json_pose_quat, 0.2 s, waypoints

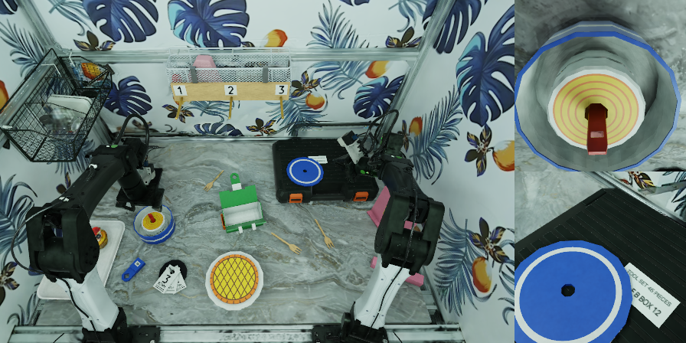R 496 -322 166, 58 64 -50, 73 -68 -2, 0. L 349 284 127, 0 -1 -100, -4 -100 1, 81. Camera -127 -58 898, 63 0 -78, -1 -100 0
{"right": {"position": [0.496, -0.322, 0.166], "rotation": [0.205, -0.798, -0.341, -0.454], "gripper": 0.000}, "left": {"position": [0.349, 0.284, 0.127], "rotation": [0.003, 1.000, -0.020, 0.001], "gripper": 0.081}}

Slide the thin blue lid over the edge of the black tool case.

{"right": {"position": [0.525, -0.319, 0.157], "rotation": [0.238, -0.771, -0.371, -0.460]}, "left": {"rotation": [0.003, 1.000, -0.021, 0.001], "gripper": 0.082}}
